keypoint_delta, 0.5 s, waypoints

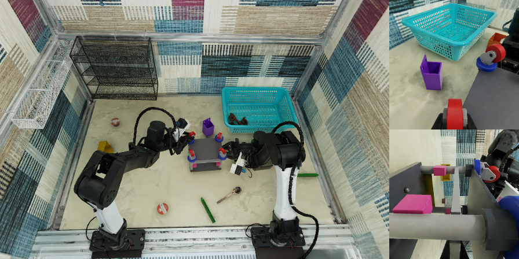R 117 900 512, -100 0 -7, 0 -100 2, 6. L -7 840 548, 80 35 49, 54 -5 -84, 19. Camera 982, 1 82 57, 100 -1 0

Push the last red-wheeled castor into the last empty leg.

R501501499500494506500505506 L500485502491491522512489489
